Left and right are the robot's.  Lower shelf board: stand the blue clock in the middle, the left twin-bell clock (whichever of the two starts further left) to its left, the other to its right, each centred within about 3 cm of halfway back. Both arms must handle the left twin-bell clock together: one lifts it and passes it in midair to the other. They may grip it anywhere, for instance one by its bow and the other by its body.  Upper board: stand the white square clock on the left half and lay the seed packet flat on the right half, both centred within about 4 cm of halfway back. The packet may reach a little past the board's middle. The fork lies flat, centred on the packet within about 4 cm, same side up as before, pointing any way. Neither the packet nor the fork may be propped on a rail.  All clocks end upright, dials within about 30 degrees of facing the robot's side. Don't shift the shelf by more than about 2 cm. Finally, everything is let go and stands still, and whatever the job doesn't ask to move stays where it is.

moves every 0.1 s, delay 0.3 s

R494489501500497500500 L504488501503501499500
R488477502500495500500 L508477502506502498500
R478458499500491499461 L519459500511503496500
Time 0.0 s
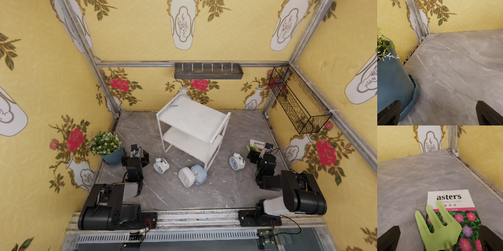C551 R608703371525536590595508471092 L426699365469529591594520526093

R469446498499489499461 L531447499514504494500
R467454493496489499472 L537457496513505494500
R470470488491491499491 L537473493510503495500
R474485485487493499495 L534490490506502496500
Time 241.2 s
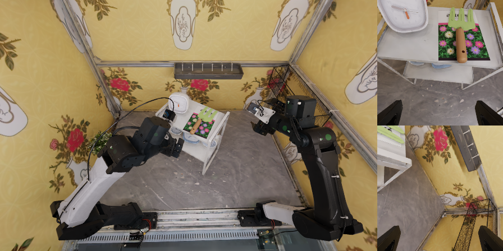C551 R572617361483550585545427552091 L488626339536563569588500453091

hold
hold
hold
hold
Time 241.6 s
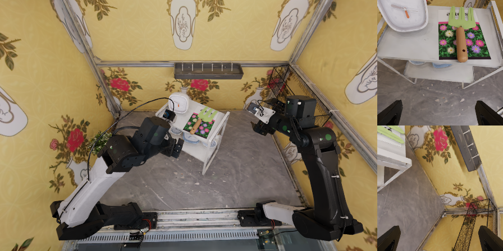C551 R572617361483550585545427552091 L488626339536563569588501453091

hold
hold
hold
hold
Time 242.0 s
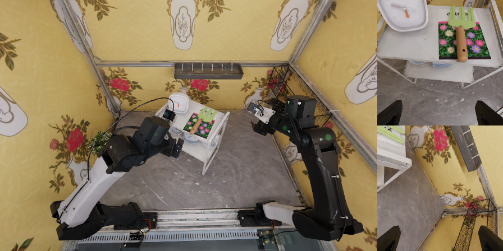C551 R572617361483550585545427552091 L488626339536563569588501453091

hold
hold
hold
hold
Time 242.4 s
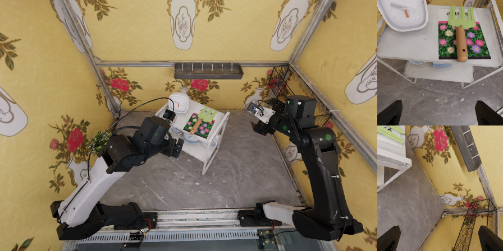C551 R572617361483550585545427552091 L488626339536563569588501453091

done
